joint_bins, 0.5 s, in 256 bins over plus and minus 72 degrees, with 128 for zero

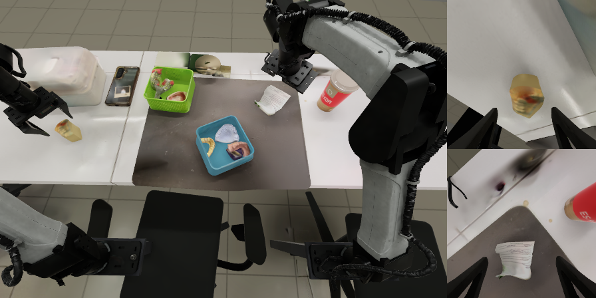R joints 21 135 125 -68 21 59, 491 -185 90, 29 -27 -92, -64 -77 2, 94. L joints 28 120 96 -70 0 -26, 340 495 64, -5 -2 -100, 81 -59 -3, 72. Camera 59 8 546, 40 0 -92, 2 -100 1

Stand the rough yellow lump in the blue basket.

128 128 128 128 128 128 255 128 130 122 134 128 128 195
